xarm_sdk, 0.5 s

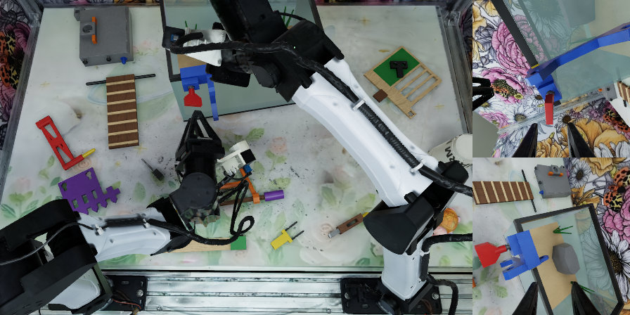R 404 54 286, 54 46 -70, 83 -18 52, 35. L 315 95 186, 99 13 -1, -6 44 -89, 31. Camera -1 3 844, 34 2 -94, 1 -100 -2
right.set_servo_cartesian([404.0, 54.2, 286.1, 143.4, -28.8, 97.5])
right.set_gripper_position(312)
left.set_servo_cartesian([315.1, 95.4, 186.0, -90.6, 26.5, -82.9])
left.set_gripper_position(283)

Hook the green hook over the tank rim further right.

right.set_servo_cartesian([400.0, 43.7, 280.0, 145.3, -28.7, 94.6])
right.set_gripper_position(408)
left.set_servo_cartesian([314.6, 97.0, 187.2, -90.4, 26.2, -82.5])
left.set_gripper_position(286)
